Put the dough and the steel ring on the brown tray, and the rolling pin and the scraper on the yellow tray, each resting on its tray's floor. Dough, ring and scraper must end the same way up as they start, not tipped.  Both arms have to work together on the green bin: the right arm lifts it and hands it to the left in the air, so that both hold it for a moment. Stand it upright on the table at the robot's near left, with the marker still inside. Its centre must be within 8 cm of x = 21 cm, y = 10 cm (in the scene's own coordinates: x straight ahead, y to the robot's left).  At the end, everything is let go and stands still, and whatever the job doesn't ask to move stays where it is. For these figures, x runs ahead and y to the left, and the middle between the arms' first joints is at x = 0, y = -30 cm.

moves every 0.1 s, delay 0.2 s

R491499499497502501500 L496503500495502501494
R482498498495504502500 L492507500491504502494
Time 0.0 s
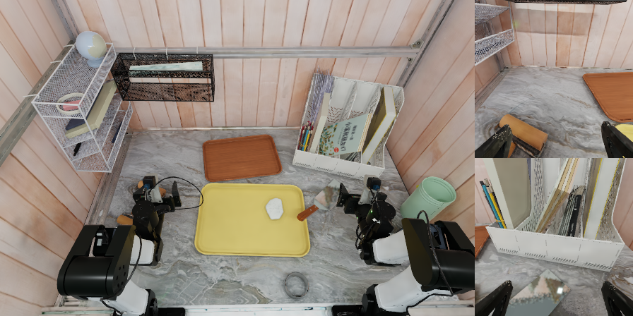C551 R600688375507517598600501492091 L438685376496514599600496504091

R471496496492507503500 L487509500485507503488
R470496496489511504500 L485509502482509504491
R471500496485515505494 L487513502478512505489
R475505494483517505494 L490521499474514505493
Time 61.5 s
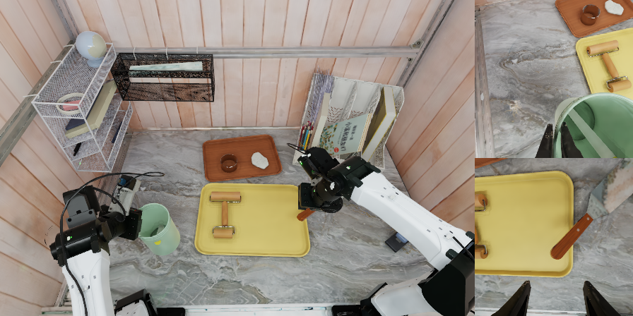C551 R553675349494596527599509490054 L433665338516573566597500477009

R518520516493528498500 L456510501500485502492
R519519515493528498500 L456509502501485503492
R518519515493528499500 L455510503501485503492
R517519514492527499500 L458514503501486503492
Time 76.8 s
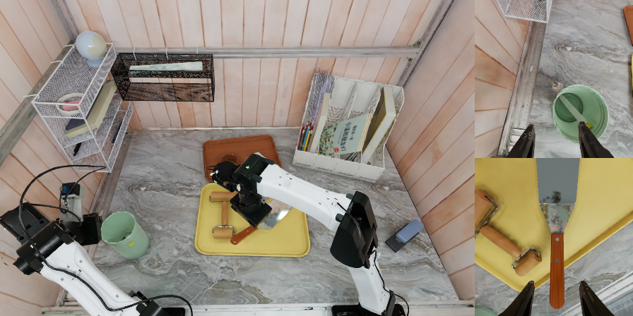C551 R511686343505600506570500429046 L405662331490573567599500515044

done
